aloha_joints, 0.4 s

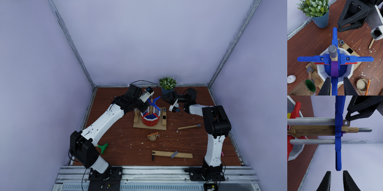R joints 9 120 70 58 -76 -81, 435 -68 216, 8 100 1, 1 -1 100, 23. L joints -32 92 86 -41 12 13, 354 47 253, 47 -53 -71, -76 -65 -2, 24. Camera -104 50 895, 64 3 -77, 1 -100 -3
[-0.559, 1.600, 1.494, -0.716, 0.201, 0.235, 0.25, 0.158, 2.100, 1.214, 1.017, -1.328, -1.418, 0.25]

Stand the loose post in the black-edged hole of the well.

[-0.518, 1.416, 1.401, -0.763, 0.291, 0.034, 0.54, 0.136, 1.886, 1.072, 0.716, -1.161, -1.484, 0.50]
